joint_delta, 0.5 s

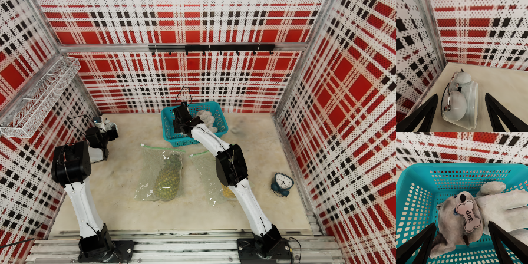R joints 34 146 135 -34 22 15, 578 3 116, 74 5 -67, 12 -99 6, 94. L joints 16 131 71 45 4 1, 584 458 77, 94 20 -26, 20 -98 0, 86. Camera -110 -48 869, 64 -1 -77, -1 -100 0

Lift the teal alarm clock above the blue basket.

R503512616394509504501 L506397357530505502501
